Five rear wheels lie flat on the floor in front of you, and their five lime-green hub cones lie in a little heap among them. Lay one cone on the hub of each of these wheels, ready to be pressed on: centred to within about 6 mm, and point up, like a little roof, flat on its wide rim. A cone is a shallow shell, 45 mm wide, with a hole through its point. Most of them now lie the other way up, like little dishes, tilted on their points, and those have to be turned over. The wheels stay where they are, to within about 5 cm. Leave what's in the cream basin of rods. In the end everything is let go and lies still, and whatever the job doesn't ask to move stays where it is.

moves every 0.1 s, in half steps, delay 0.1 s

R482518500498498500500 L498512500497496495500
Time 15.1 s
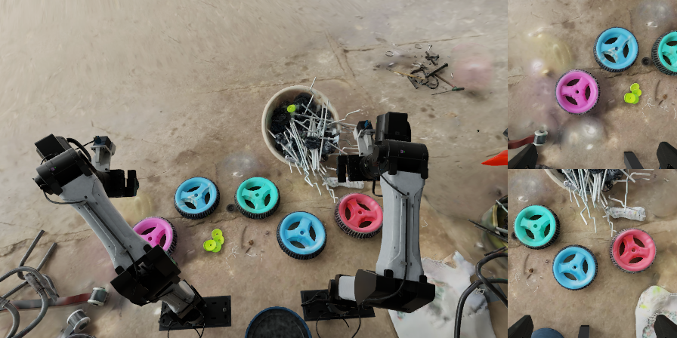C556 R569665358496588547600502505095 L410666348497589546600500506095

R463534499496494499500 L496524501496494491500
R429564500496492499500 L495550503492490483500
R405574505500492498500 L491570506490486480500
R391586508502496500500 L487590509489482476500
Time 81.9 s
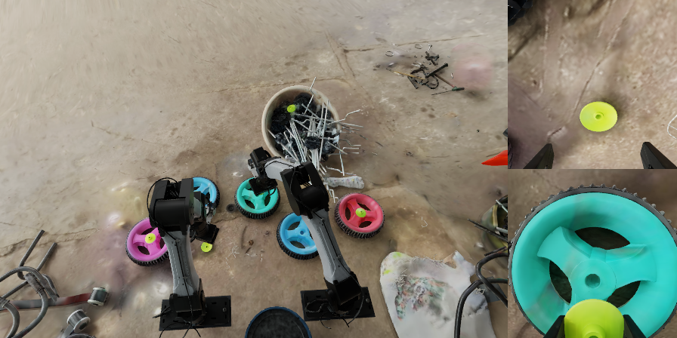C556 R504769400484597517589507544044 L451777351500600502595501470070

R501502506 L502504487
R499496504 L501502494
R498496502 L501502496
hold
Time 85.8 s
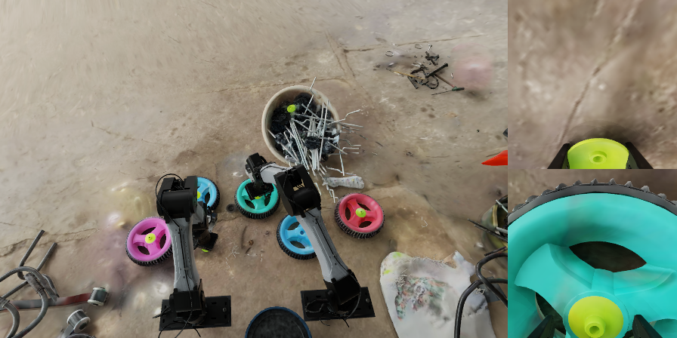C556 R501778403485597518589506544062 L450793349500600500595499470043

hold
R494476489 L500480498
R486454480 L499460496
R460426443489512518500 L500428488510490478500
R435400409479526535500 L497398484519482453500
R412388389463542557500 L497388484528472429500
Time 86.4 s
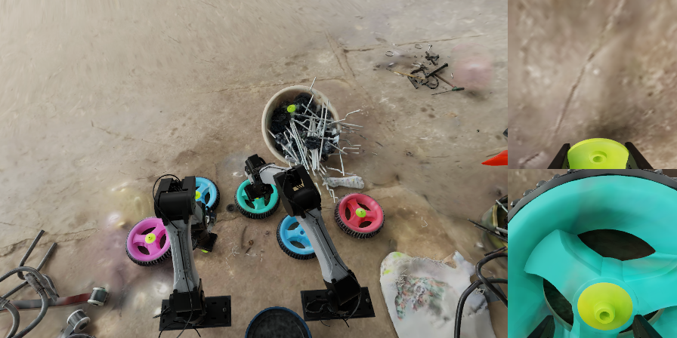C556 R499774396483598513590511541062 L450785346508600502596492475043

R396392389451552571500 L503392485535472413500
R395410387435556572500 L520402480540474404500
R400428381421556571500 L532404475542478397500
R400432378407552564508 L536398478546478397500
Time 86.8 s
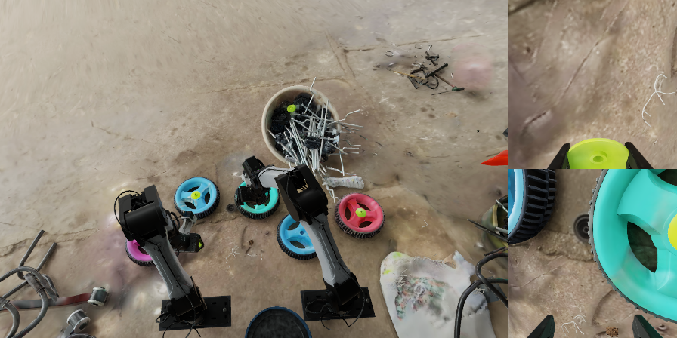C556 R486762380455589497588545511062 L445773343545586524589456492043

R401428375400546559508 L535392481550476396500
R398422378394538552507 L534394479548476396500
R401422375389532545500 L532392477548474396500
R407430376387522535500 L531392480544474407500
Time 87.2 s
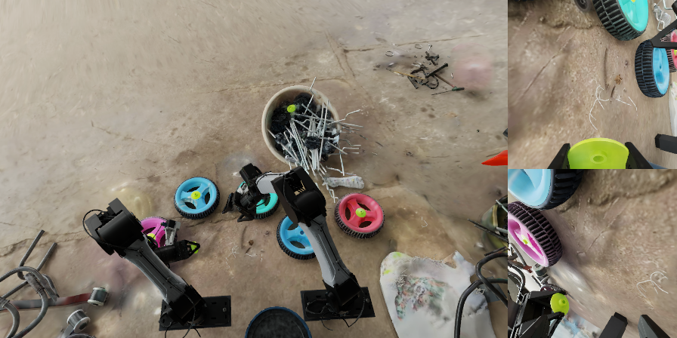C556 R472755364432567472573561468071 L446762339572550548561421490043

R415444372385514525500 L527392484539474419500
R429462382393506516500 L525398491529478433500
R438470394402502510500 L518410498523480444500
R453470422424500505500 L513426503516482460500
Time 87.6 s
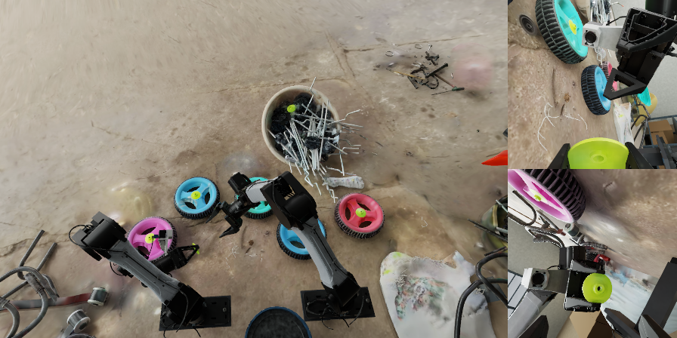C556 R459750347424541450565544438071 L449753336579514560532407480043

R464470444440498506500 L507442507510484469500
R481478465458498504500 L502454508506488478500
R494486479472498502500 L499466506501492484500
R499492486480498502500 L498472502498496488500
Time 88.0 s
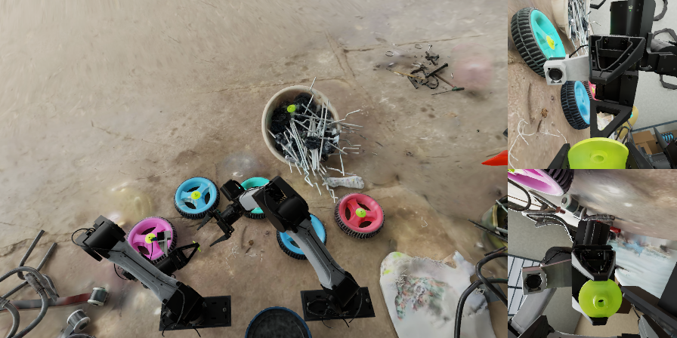C556 R454748342423529443564532430071 L450749337576503565525406476043

R502492487486498503500 L500476502496498491500
R502494487488498502500 L502478500496498491500
R502496487488498502500 L502478500496498491500
R503498487490498500500 L502480500496498491500
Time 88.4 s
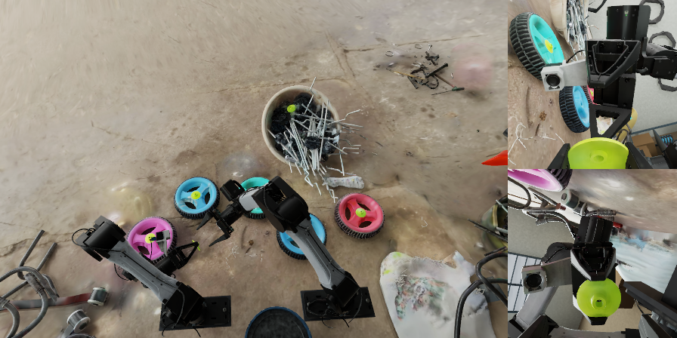C556 R454747342423527442564531429071 L450748337576502565524406476043

R504502489494498499500 L502486500496500493500
R504502491 L500492500
R505504493 L500496500
R505504493
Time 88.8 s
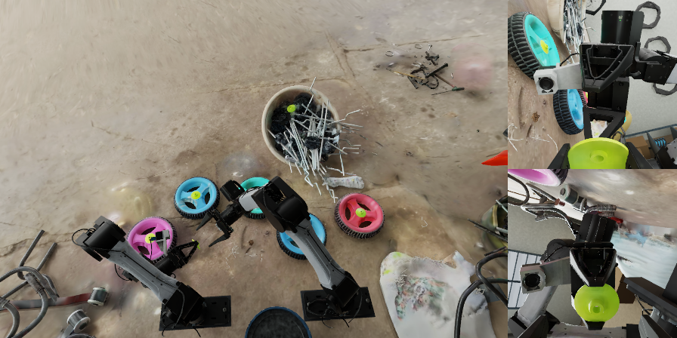C556 R454746341423525441564530429071 L450746337575501566521405477043

R503506495
R503504495
hold
hold
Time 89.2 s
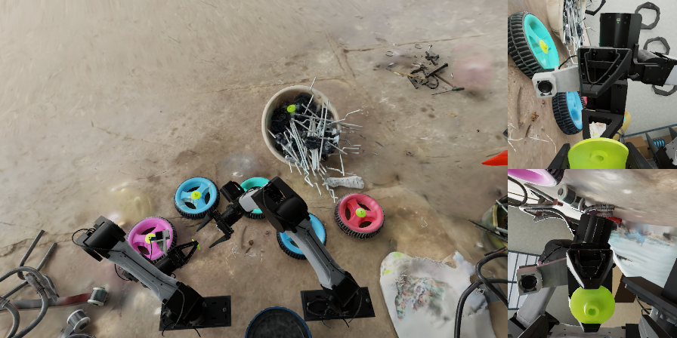C556 R454747340424525441564528429071 L450746337575501566520405478043

hold
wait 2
R485498497504502501500
R472496491509502502500
R462492485509502502500
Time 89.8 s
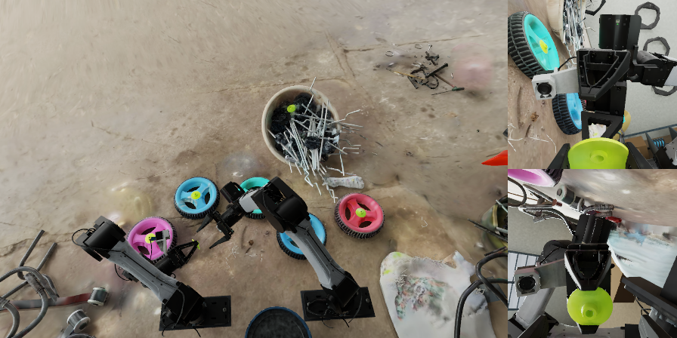C556 R454748339424525440565527429071 L450746337575501566520405478043

R456484486509504504500
R465480491505504503500
R473478495502504502500
R479474506
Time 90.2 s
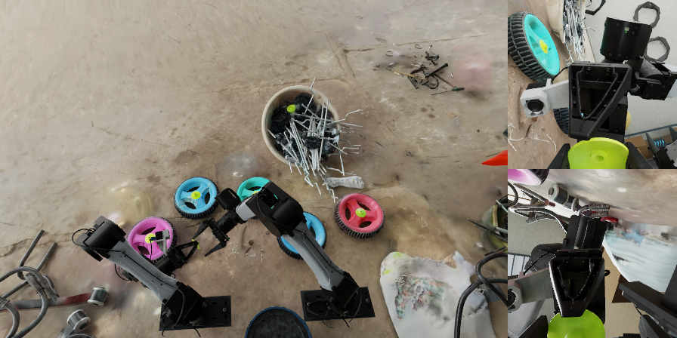C556 R450749333425525439566526430072 L450746337575501566520405478043

R484474511505504503500
R487476515507504503500
R489476515507504505500
R489476515507504505500
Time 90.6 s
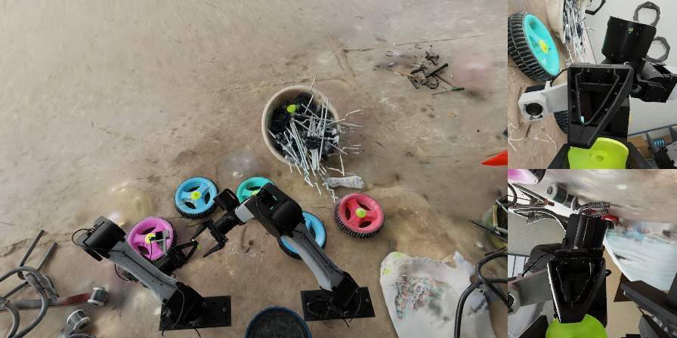C556 R449749333425525439566525429072 L450746337575501566520405477043

R489476515507504505500
R491476514507502505500
R492478512507502505500
R494482509505502503500
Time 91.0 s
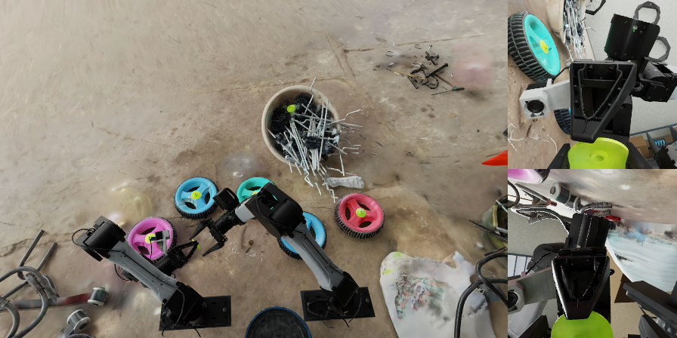C556 R448747334424525440565526429072 L450746337575501566521405477043

R495490507
R499498504
hold
hold
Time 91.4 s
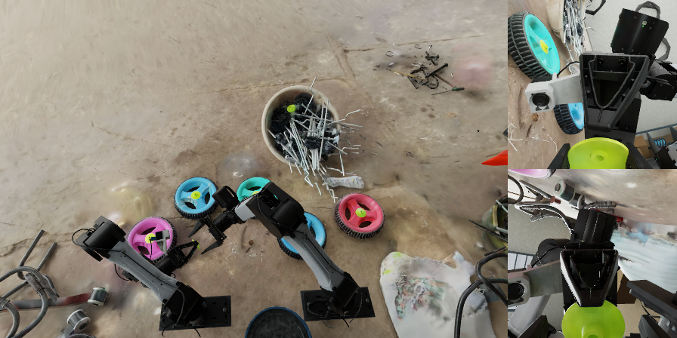C556 R448746334424525441564528429072 L450746337575501566521405477043

R500502500500500500466
R500502500500500500466
R500502502500500500482
R500502500500500500495
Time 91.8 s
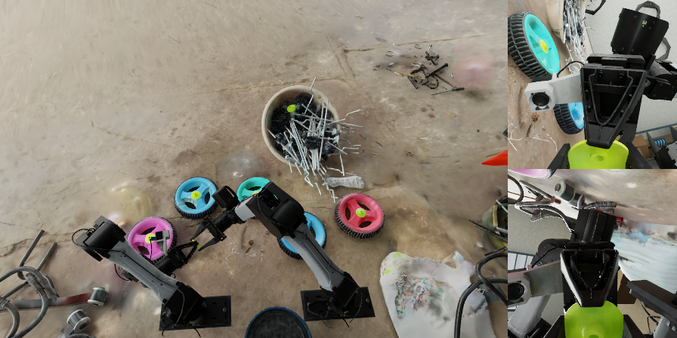C556 R448746335424525441564528429043 L450746337575501566521405477043

R500502500500500500495
R500502500500500500495
R502502500500500500505
hold
L500500500500500500528
L500498500500500500528
L500500500500500500516
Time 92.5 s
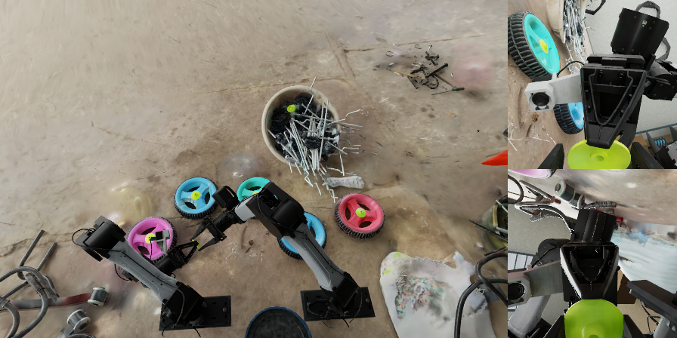C556 R448746335424525441564528429043 L450746337575501566521405477070

L500500500
R518504511 L488500492
R537504521 L476500484
R578510533508502500500 L451500481493498504500
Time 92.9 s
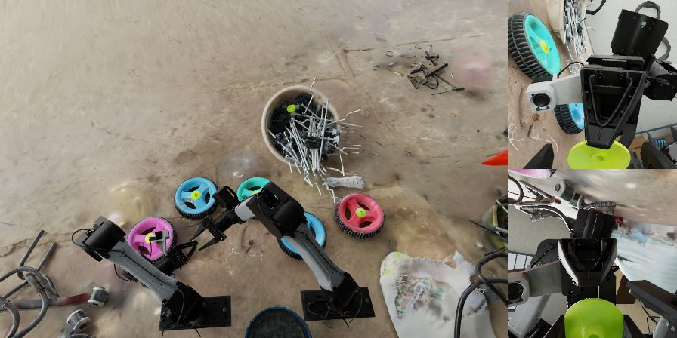C556 R449746335424526441565528429043 L448746337575501566522405477070

R611510543517506503500 L437498480484500503500
R639510541543512501500 L428496488471500510500
R653512532565516499500 L425500495462500514500
R655518530588514492500 L425506501451498518500
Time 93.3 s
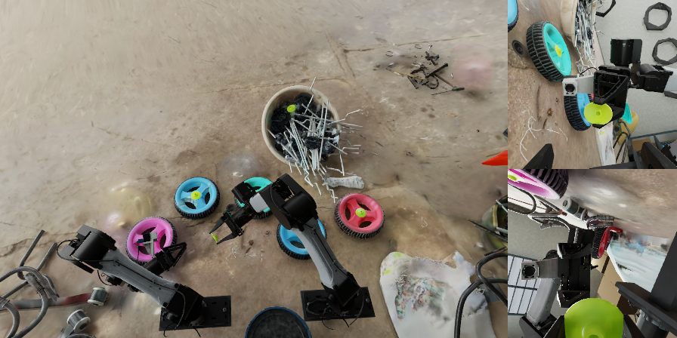C556 R470749342419534452558536427043 L437745335573512567529406485070

R649524539605512487500 L422514506442494518500
R646534546613502475500 L415520511433490522500
R649538549615498462500 L407522517426488525500
R650542553612486449500 L400522522420486530495
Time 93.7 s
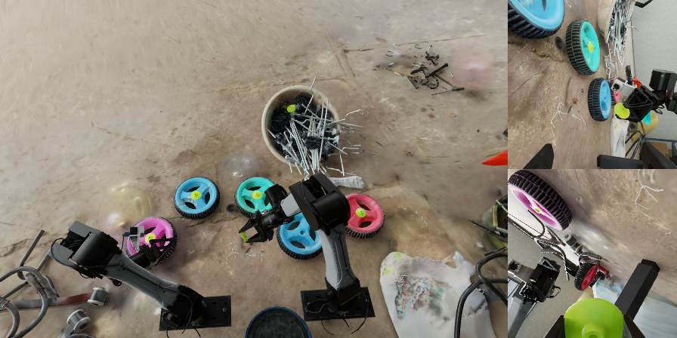C556 R495751346422559481559561447043 L424745337568541561543410512070

R655544550606478438500 L397522525419484533495
R661548547593468424500 L401522526420482530495
R670552541582462414500 L401520524423480532500
R670552535564456412500 L408518521431480530500
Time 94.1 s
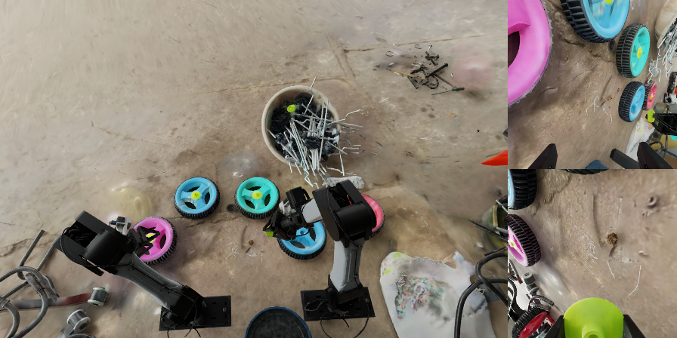C556 R518756352445583510581556482043 L409746342555572542556430544063

R671554527549454408500 L416514517439482529500
R651550518530456418500 L435514509449484521500
R630548508518458427500 L452518504456486513500
R596546499506464442500 L471526496462490506500
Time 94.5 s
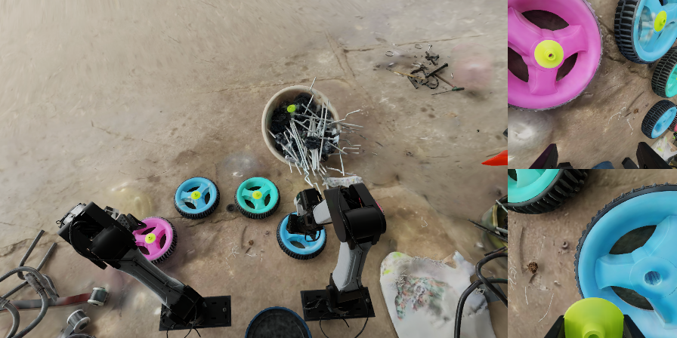C556 R540762357476594523597523507043 L396745346540588526563453562063

R570548492501472453500 L482526493470492502500
R542534494498480468500 L491522494480494500500
R526520497500488482500 L495518495487496498500
R514512499500492488500 L498518498492498500500
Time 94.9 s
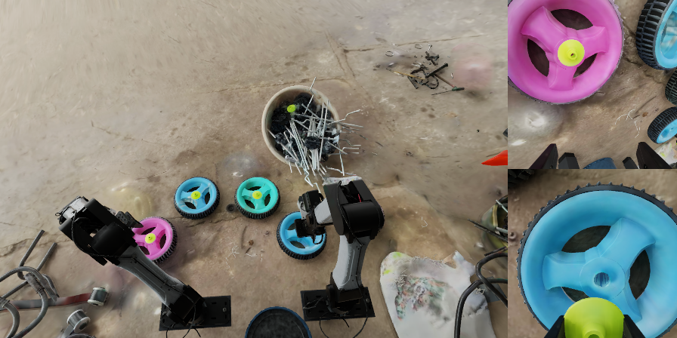C556 R547767356490597522598506518043 L394746345537591517562462568063

R510510498498494492500 L498518502
R507512494497496495500 L499518504
R507512494497498495500 L499518504
R505510495 L497516505
